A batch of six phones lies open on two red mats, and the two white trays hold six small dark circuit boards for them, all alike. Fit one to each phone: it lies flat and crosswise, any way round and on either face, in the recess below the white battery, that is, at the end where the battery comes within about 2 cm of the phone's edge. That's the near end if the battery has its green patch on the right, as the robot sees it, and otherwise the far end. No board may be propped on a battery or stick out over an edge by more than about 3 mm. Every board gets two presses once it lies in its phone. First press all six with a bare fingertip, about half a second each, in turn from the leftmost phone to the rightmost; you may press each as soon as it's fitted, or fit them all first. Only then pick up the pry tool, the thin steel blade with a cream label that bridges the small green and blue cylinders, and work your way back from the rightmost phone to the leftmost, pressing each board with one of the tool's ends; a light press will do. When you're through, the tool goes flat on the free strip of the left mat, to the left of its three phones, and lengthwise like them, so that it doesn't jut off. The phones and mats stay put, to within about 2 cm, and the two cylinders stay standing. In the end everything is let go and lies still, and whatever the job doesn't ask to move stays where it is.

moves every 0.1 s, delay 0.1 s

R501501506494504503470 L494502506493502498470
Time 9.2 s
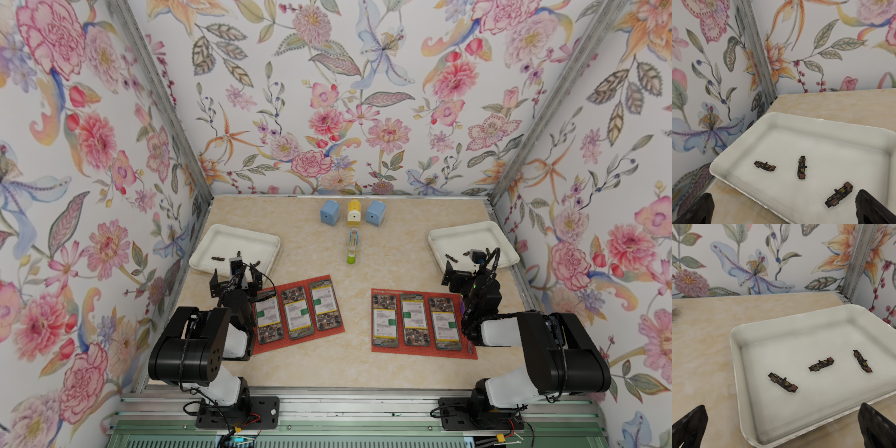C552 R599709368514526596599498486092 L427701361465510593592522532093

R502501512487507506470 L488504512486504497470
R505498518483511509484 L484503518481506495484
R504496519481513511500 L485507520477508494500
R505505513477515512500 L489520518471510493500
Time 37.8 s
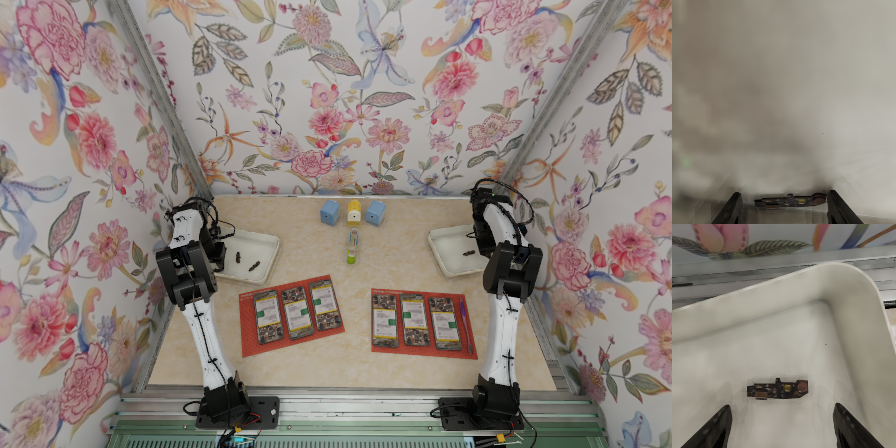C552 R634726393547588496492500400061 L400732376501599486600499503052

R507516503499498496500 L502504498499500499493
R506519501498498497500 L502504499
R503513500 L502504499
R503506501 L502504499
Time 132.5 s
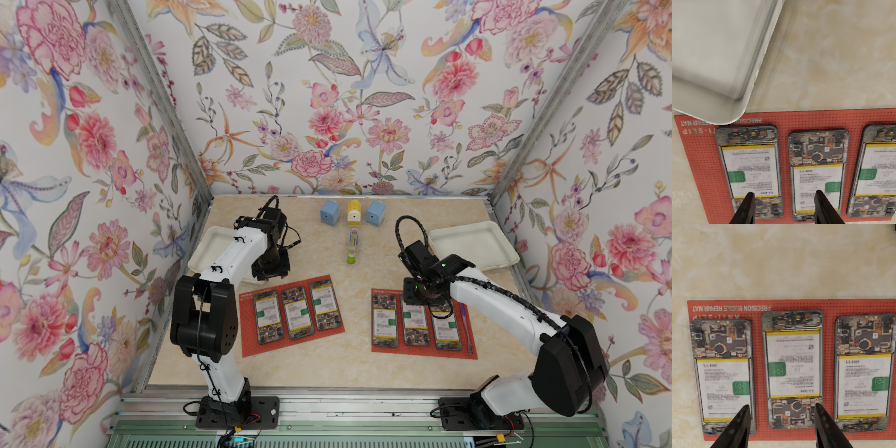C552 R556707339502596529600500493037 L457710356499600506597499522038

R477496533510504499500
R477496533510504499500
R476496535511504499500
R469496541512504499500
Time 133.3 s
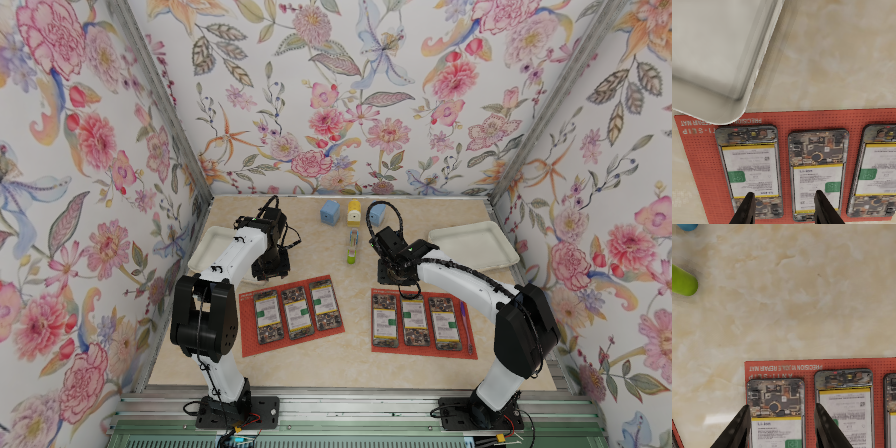C552 R541707356504591540600500491037 L457710356499600506597499522038

R477498531509504498500
R477499530510504498500
R476498532510504498500
R469497539511504499500
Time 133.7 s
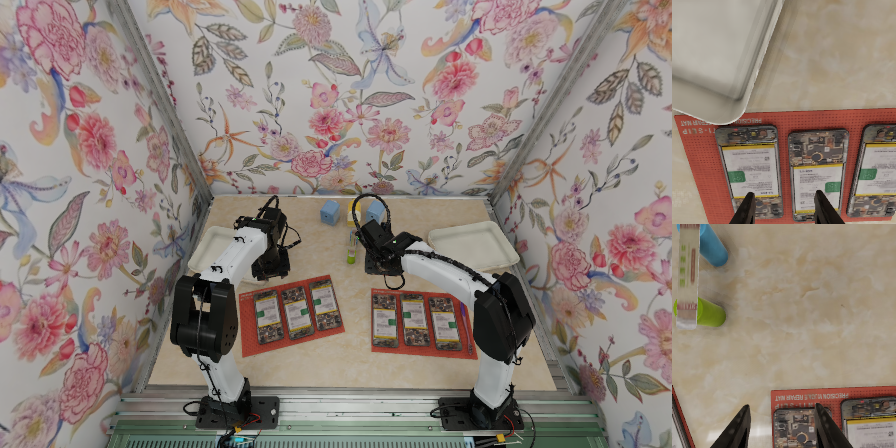C552 R533707365505589546599500490037 L457710356499600506597499522038

R477499530509503499500
R479500528509504498500
R480499527509504498500
R477499530509504498500
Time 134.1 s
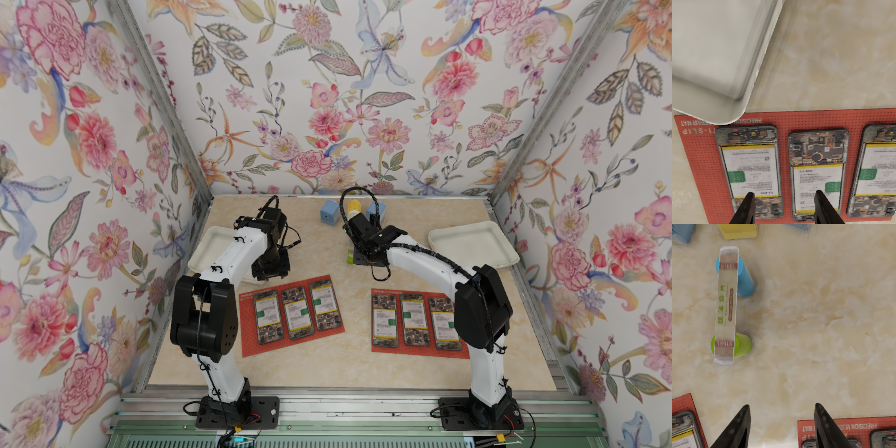C552 R525707374505586551599501489037 L457710356499600506597499522038

R480502524508503498500
R487503517506503497500
R490502514505503497500
R490501514505503497500
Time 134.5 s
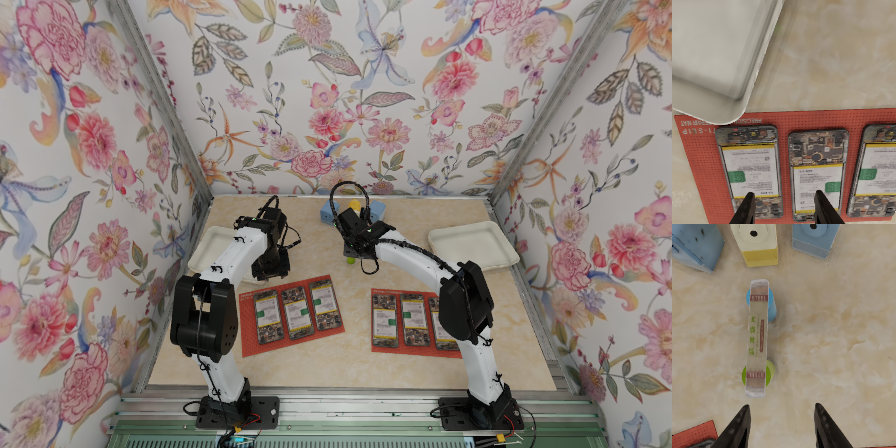C552 R520707380505583556599501489037 L457710356499600506597499522038

R491502513505503497500
R492504510504503497500
R493505509503503497500
R493505509503503497500
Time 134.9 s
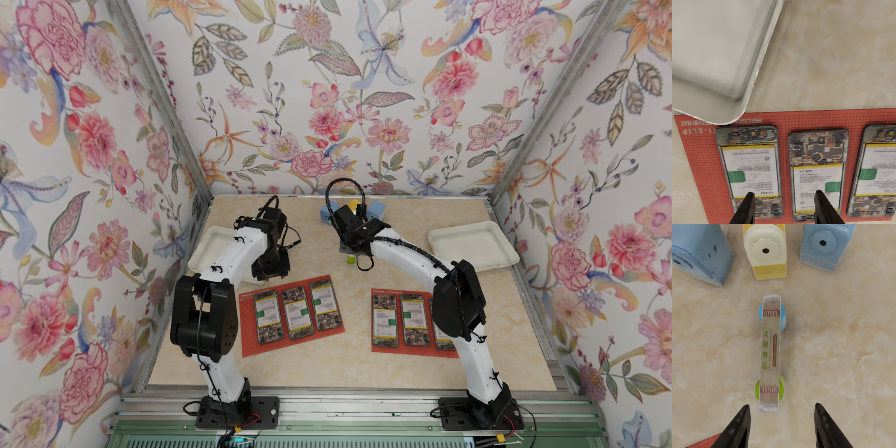C552 R517706384506581558599502488037 L457710356499600506597499522038

R493504509504503498500
R494505507503503497500
R496505505503503498500
R497504504503503498500
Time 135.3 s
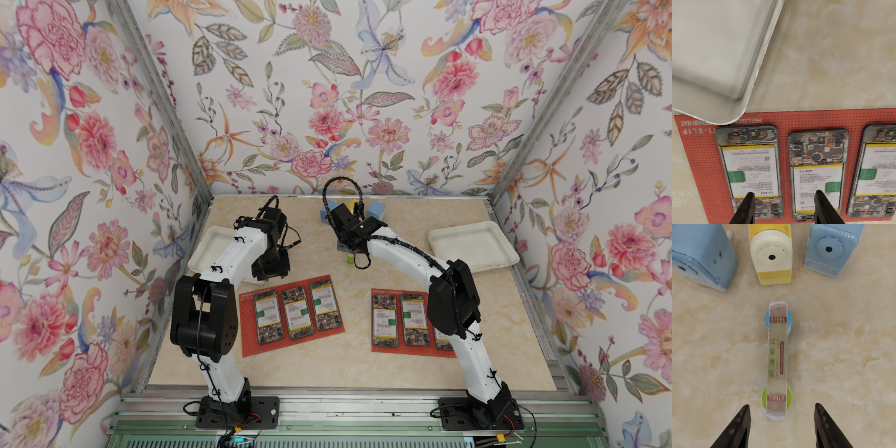C552 R515706386506581559599501488037 L457710356499600506597499522038

R498504503503503498500
R499505503503503498500
R498505503502503498500
R498504502502502498500
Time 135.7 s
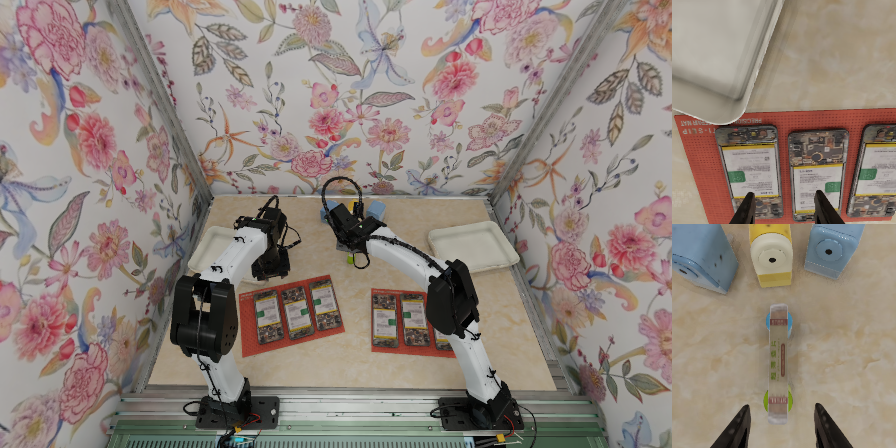C552 R515706386507580560599501487037 L457710356499600506597499522038

R498503502
hold
R501498502
R500499502
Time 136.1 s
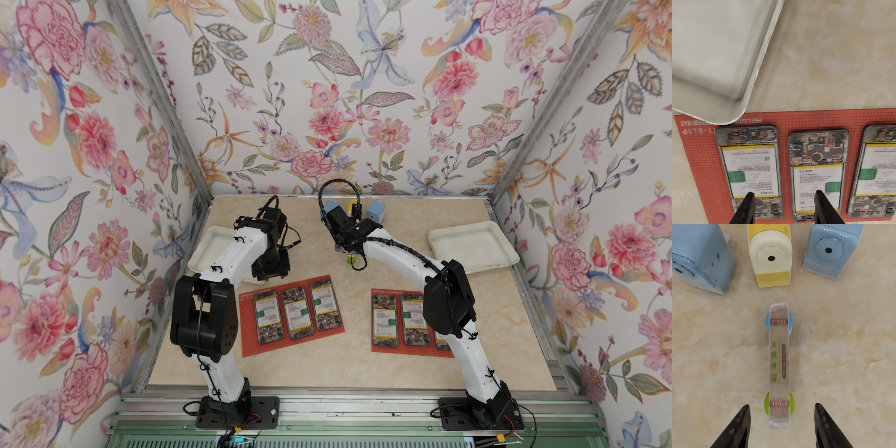C552 R515707386509579560599499486037 L457710356499600506597499522038

hold
hold
hold
hold
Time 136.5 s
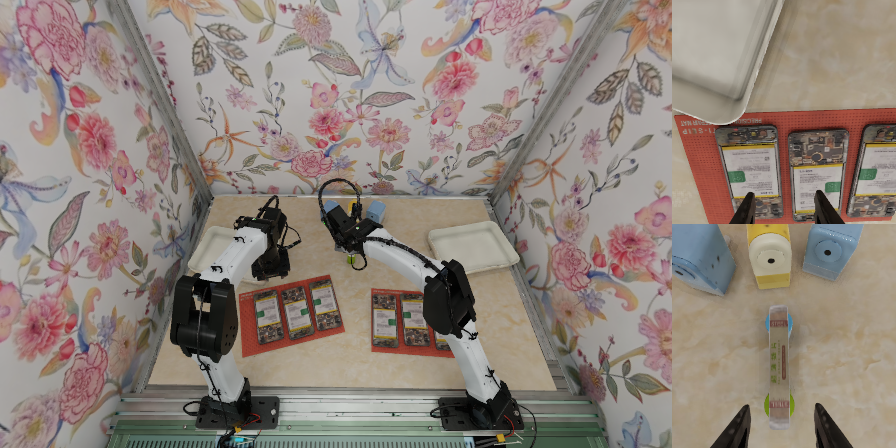C552 R515707386509579561599499486037 L457710356499600506597499522038

hold
R500507507
R500513513
R500520518500501501500
R502521518
R503518517
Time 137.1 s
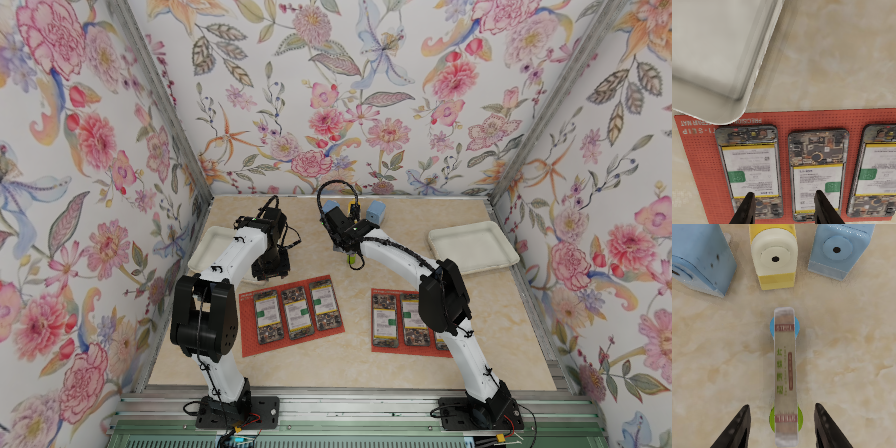C552 R514712389510579561599499485037 L457710356499600506597499522038

R502512514
R500508512
R499506510
R499507509500499501500
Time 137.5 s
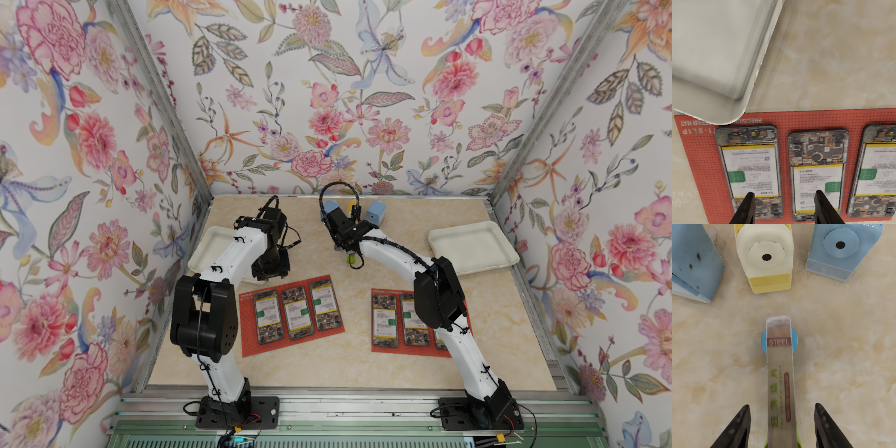C552 R515716393511579561599499483037 L457710356499600506597499522038

R499506507
R500506506
R501507506
R502507507
